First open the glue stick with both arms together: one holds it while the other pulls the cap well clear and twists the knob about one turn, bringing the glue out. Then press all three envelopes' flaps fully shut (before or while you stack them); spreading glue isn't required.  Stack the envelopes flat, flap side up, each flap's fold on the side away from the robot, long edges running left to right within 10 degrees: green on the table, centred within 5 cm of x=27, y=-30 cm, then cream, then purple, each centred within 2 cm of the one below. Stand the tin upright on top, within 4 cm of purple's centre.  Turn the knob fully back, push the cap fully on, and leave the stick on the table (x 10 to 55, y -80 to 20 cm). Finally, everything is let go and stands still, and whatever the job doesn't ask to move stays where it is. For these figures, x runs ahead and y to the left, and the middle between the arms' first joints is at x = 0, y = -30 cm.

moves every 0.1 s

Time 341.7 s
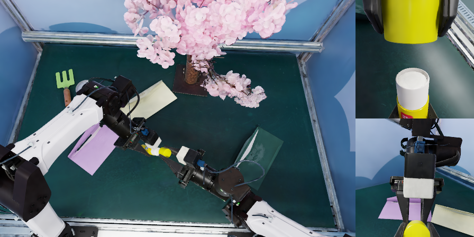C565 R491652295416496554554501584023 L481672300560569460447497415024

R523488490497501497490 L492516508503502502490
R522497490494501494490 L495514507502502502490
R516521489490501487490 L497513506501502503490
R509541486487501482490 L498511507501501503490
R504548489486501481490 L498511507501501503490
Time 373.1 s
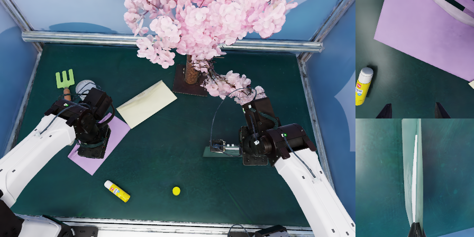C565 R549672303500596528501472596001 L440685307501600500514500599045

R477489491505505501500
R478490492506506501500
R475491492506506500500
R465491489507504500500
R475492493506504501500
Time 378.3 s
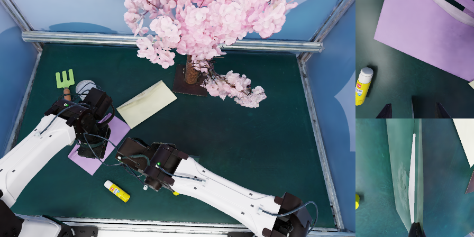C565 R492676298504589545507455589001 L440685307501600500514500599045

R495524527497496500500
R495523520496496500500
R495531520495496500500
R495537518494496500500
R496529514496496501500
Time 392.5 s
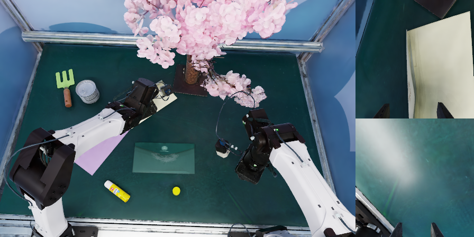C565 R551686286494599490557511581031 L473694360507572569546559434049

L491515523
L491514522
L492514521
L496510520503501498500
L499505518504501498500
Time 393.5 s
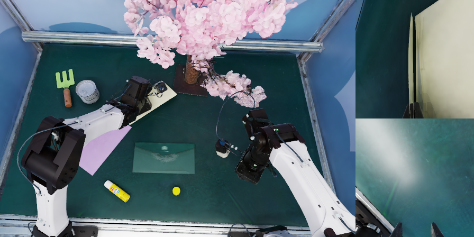C565 R551686286494599490557511581031 L468703369505571570547560436002

L503497503
L504500500
L503500500
L503500500
L503482499498501499499
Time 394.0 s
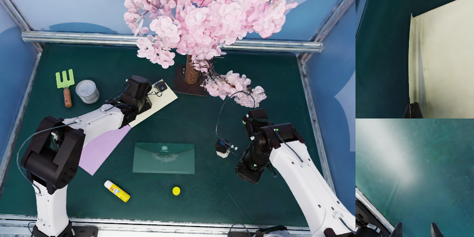C565 R551686286494599490557511581031 L468703369506571570547560436001

L504463498496501497499
L505441497495501496499
L506423496496500494499
L508415488497500493499
L509419479496501494499
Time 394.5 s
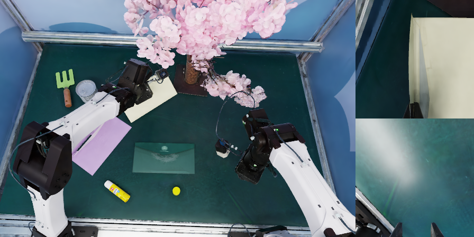C565 R551686286494599490557511581031 L470684370510573568549556433001

L511442465498503499499
L513462456501505503499
L512479462501505503499
L510487462502506503499
L507488463503507502499
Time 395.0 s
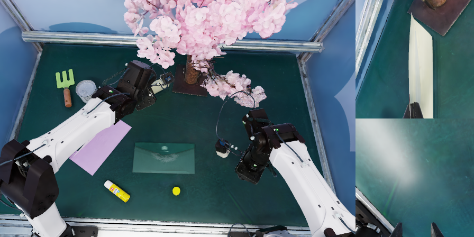C565 R551686286494599490557511581031 L475675356514574565543555428001

L504487468504506502499
L509479467501508498499
L512478465497510494499
L509481467495509494499
L511484459493511494499
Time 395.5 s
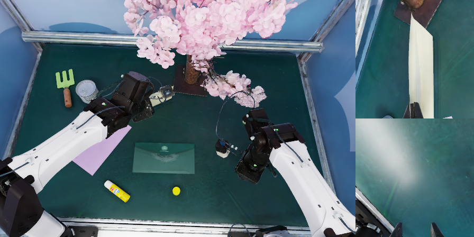C565 R551686286494599490557511581031 L477672345521576562537552423001

L514488454491513494499
L513491453491512495499
L514491451493513495499
L514491450494513496499
L514491447495514497499
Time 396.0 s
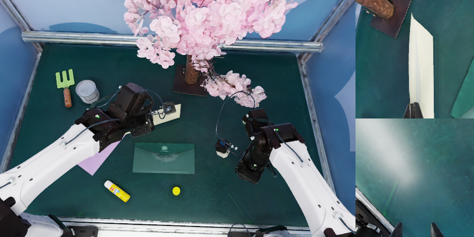C565 R551686286494599490557511581031 L481671329532580551528543414001

L515490448496514497499
L514490448497514498499
L513491448497514498499
L512492448498514499499
L511493448498513499499
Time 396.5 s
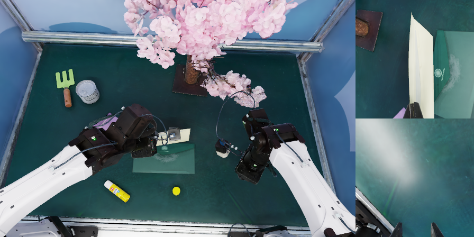C565 R551686286494599490557511581031 L486669310541581541513540409001

L510493451499512499499
L507493464499509499499
L504494470499507499499
L503495473499506499499
L503496472499506499499
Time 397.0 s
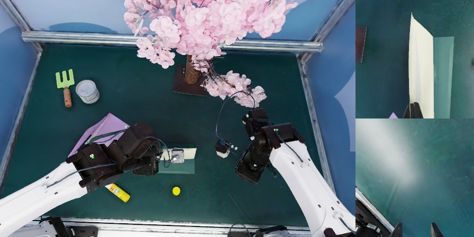C565 R551686286494599490557511581031 L489669298546581536502539408001

L502494475499505499499
L501493480499504499499
L500494483499503499499
L499495484
L499495484499502499499
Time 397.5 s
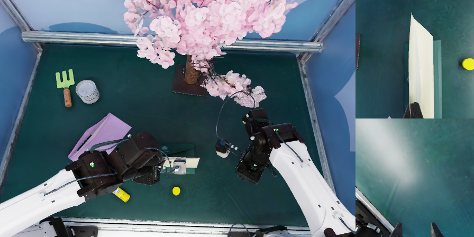C565 R551686286494599490557511581031 L491669292548582533497539408001

L498495484
L498494485499502499499
L497495488
L496495491
L496495493
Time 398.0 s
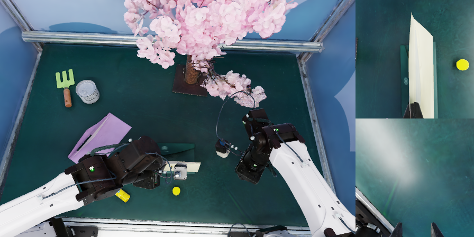C565 R551686286494599490557511581031 L492669290548582532495539408001

L496495493
L496495493
L496495493
L496495493
L496495493
L496495493
L497495495
L499497497
hold
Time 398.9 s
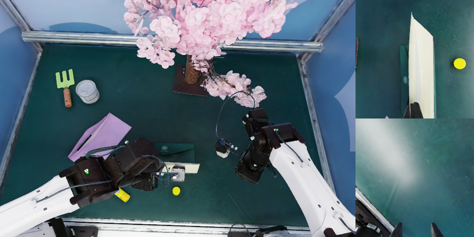C565 R551686286494599490557511581031 L490667289549581532495539408001

hold
hold
hold
L497511499
L493522500
L494524514
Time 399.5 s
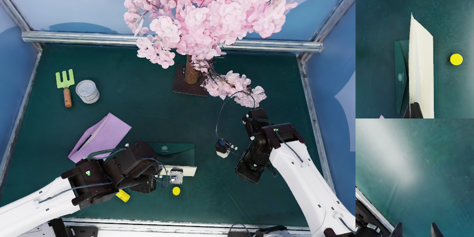C565 R551686286494599490557511581031 L489671287547583530494537407001

L500515531502500497499
L506502532503501496499
L508508534503503497499
L509512535503504497499
L509510527502504498499
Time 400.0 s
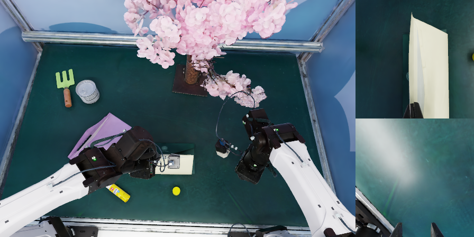C565 R551686286494599490557511582031 L487678299547582532498537407001

L508516527502504498499
L508520527502504498499
L508515523502504498499
L505523525502503498499
L506527524502504498499
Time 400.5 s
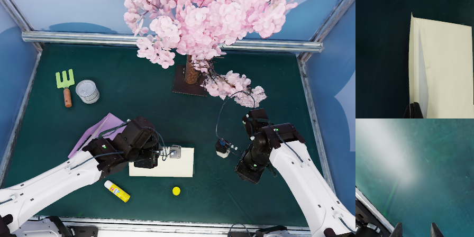C565 R551686286494599490557511582031 L488686307547582531497537407001

L505524520502503498499
L504528519502503499499
L505528518503503498499
L505528517502503498499
L503528514502502498499
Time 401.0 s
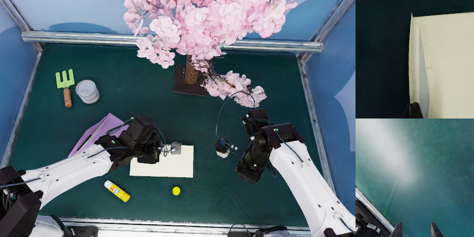C565 R551686286494599490557511582031 L489697312547583530496536407001

L503516510502502498499
L504508508503502498499
L503503507502502498529
L502504505501502499529
L501505504501502499519
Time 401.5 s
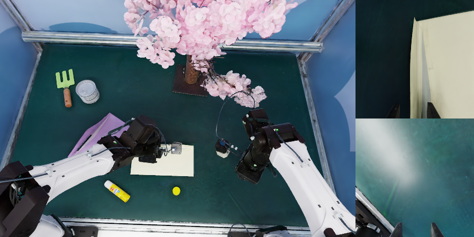C565 R551686286494599490557511582031 L490699314549581531496538407028

L501506503
L500506503
L499507503
L504507496499502500500
L508507488
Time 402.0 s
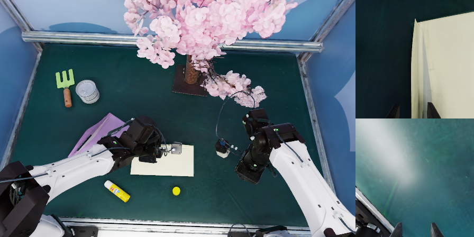C565 R551686286494599490557511582031 L490699313549581532496538408029

L508510484491501500500
L506510483484500500500
L502511486478499500500
L502512487474500500500
L500516487471500500500
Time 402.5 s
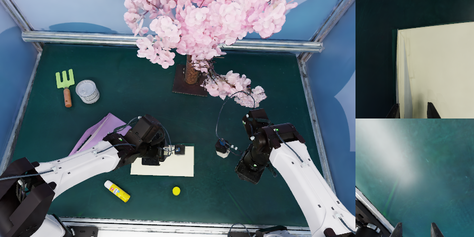C565 R551686286494599490557511582031 L493701309549585516495521402029

L498519485469500501500
L498520485468500500500
L498519485468501500500
L494520484474500502500
L489522482481500505500
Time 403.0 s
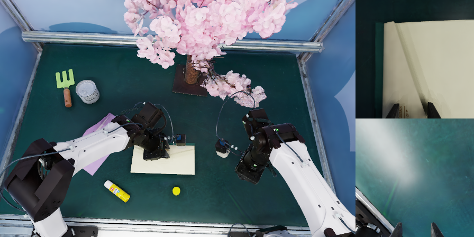C565 R551686286494599490557511582031 L493704308550586492496493400029

L486526480485500507500
L484527481487500508500
L484527481487500508500
L485526481488500508500
L488521483489501506500
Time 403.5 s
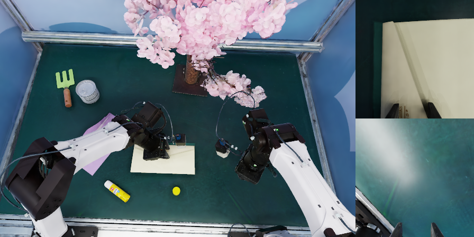C565 R551686286494599490557511582031 L493704308550586491496491400030

L491516485490501505500
L493509487491501503500
L496503488492501502500
L495484489492501502500
L495465490492501502500
L488454494495494506500
L482447499499488508500
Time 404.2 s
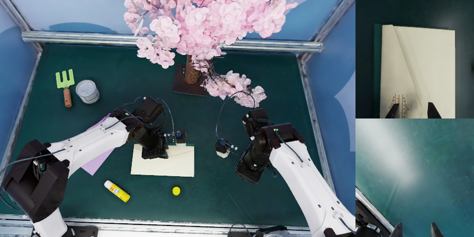C565 R551686286494599490557511582031 L492696307547588488499487401030

L470455501501482513507
L462467504501479516507
L454483506500477518507
L448493509501476519500
L458497508501482514500
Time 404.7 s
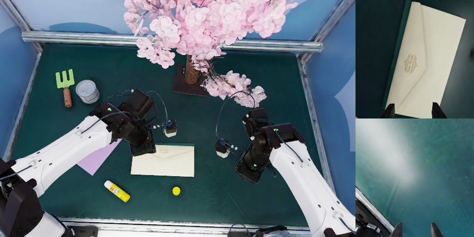C565 R551686286494599490557511582031 L480685309533594501524493403039

L457499508502483514500
L454501507501482515500
L460502505501485512500
L457501506502484513507
L454501506502483514507
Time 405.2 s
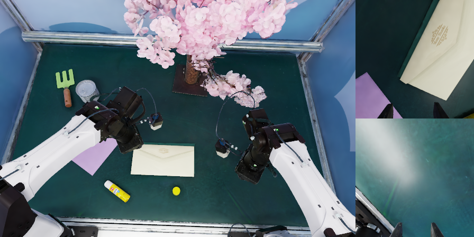C565 R551686286494599490557511582031 L468685313519598510543501410043

L462500506502486512500
L458500506502484513500
L454500506502483514500
L460500504502486512500
L457499505502484514500
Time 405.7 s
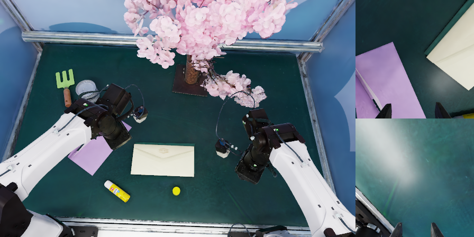C565 R551686286494599490557511582031 L455685318504599516559511420045

L454499505502483515500
L461499504502486513500
L458501504502485513500
L461503503502486513500
L461503503501485512500
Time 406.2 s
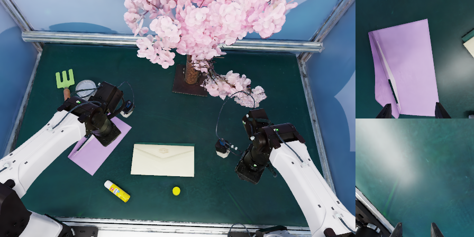C565 R551686286494599490557511582031 L443686321489597520570522432045

L470502502501489510500
L474504501500491509500
L476506500500492509500
L476507500499492509500
L477508500499492508500
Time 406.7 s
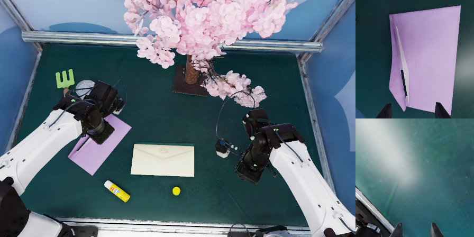C565 R551686286494599490557511582031 L436686323480596521575529440045

L480507500499493508500
L481509500498494507500
L482509500498494507500
L481510500498494507500
L484510500498495507500
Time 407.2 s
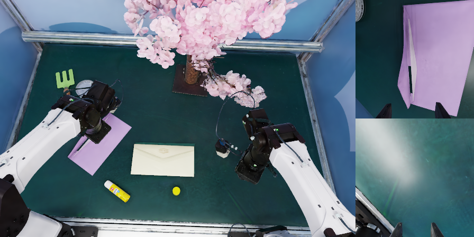C565 R551686286494599490557511582031 L432686323475595521577533445045

L487509500498496506500
L490508500498498505500
L491507500497498504500
L491507499497498504500
L491507499497498504500
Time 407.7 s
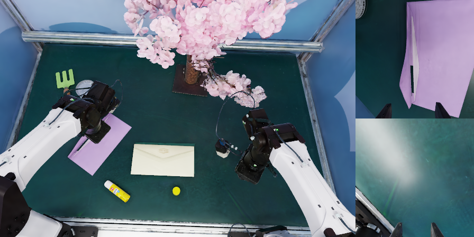C565 R551686286494599490557511582031 L431687324473594520577534446045

L491506499498498504500
L491506499498499504500
L492506499498499504500
L492506499498499503500
L492505499498499503500
L492505499498499503500
L492505499497499503500
L492505499497499504500
L492505499498499503500
L492505499498499503500
L492505499497499503500
L492505499497499503500
L493505499497499503500
L493505499498499503500
L493505499498499503500
L493505499497499503500
L493505499497499503500
L493505499497499504500
L493505499498499503500
L493505499498499503500
L488518504498499503500
L483532508497500504500
L484531507497500504500
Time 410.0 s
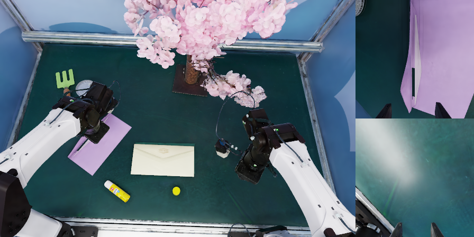C565 R551686286494599490557511582031 L429691325472594519578534448045

L485533508497501503500
L486531510499502503500
L487527509
L489523506499501503500
L493513505499501502460
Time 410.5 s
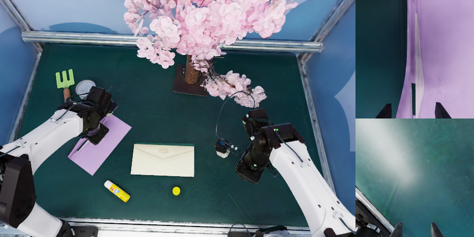C565 R551686286494599490557511582031 L426700327472594519578534447035

L494508503499501502460
L493507501498501503475
L493507499498501503500
L494507499497501502500
L494507499497501502500
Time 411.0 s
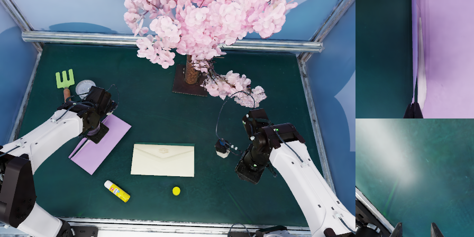C565 R551686286494599490557511582031 L426700328472594520578535447001

L494507499497501502500
L497489497498501504499
L499471495499500506499
L505452493501500507499
L509437490503500508499
L516434482503499509499
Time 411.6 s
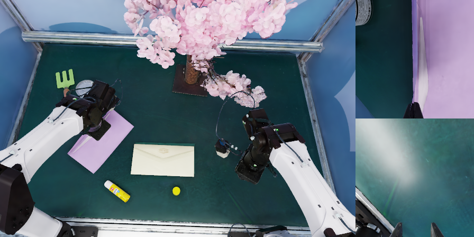C565 R551686286494599490557511582031 L430687328470592524576538447001

L520438474502498510499
L521454469500499510499
L520466467498500509499
L513475471498500509499
L516480474499505507499
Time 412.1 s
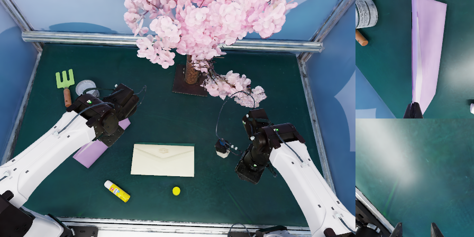C565 R551686286494599490557511582031 L444673318467590528570543444001

L520484476500510505499
L515487481500510504499
L518489483500513502499
L522491482499516502499
L517493485499514502499
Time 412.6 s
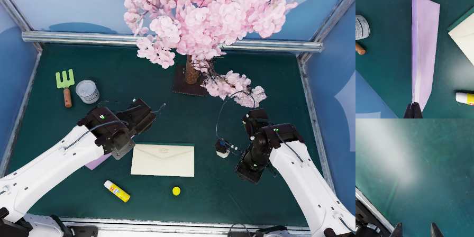C565 R551686286494599490557511582031 L455670310472590533559544433001

L523495483498517502499
L525495482497519502499
L519496486497516502499
L524495485497518501499
L528494485498520500499
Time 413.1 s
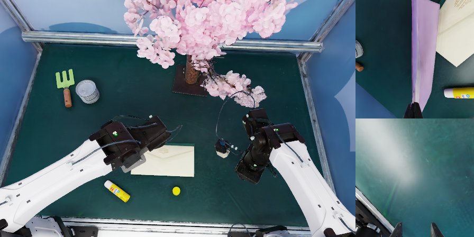C565 R551686286494599490557511582031 L465670302479591536543542420001

L523493489499516500499
L529492487499518499499
L532492488498520499499
L526493492499516500499
L529496490499517500499
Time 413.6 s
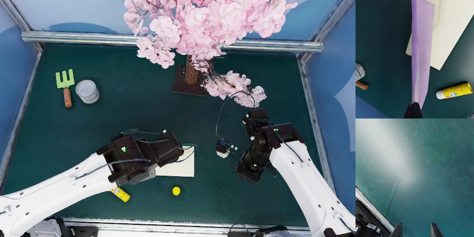C565 R551686286494599490557511582031 L475667295489592538525539411001

L527499491499517502499
L528501491498517502499
L521501495499513502499
L517501497499511502499
L516501497500510502499
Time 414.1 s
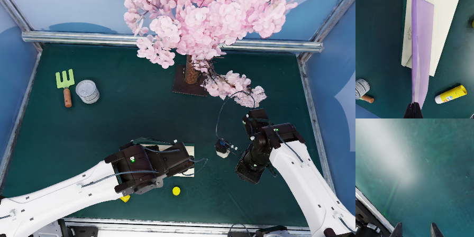C565 R551686286494599490557511582031 L483667290495592538510538408001

L517501497500510502499
L516501497500509502499
L514501499500507502499
L512501500500507502499
L512501500500507502499
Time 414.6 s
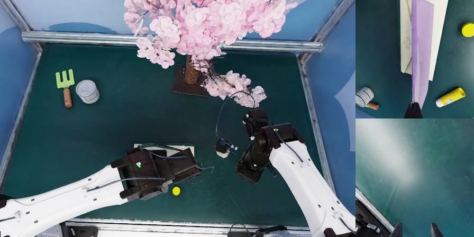C565 R551686286494599490557511582031 L487666288498593538502538407001

L512501499500507502499
L511501500500506501499
L508502501500504501499
L506502502500503501499
L505502503
